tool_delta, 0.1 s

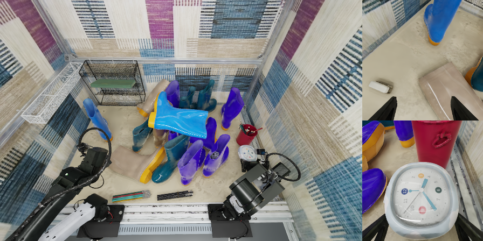R 394 807 379, -7 54 84, 100 7 4, 91. L -403 693 326, -38 66 65, 81 -9 57, 71. Camera 868, 0 77 64, 100 -1 0

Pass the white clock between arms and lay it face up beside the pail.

R476518514491500498489 L486463518527502493499
